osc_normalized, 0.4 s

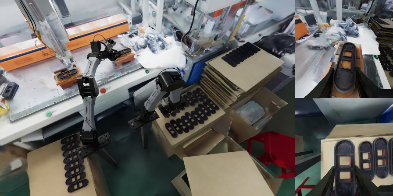R 34 -385 122, 38 2 -92, -2 -100 -3, 47. L 518 -246 421, 17 -91 -38, -98 -21 6, 50. Camera -392 20 1184, 47 -28 -84, -51 -86 0

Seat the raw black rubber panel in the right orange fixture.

[0.001, -0.001, 0.005, 0.000, 0.000, 0.000, 0.07, 0.000, -0.002, 0.007, -0.016, 0.015, 0.000, 0.02]
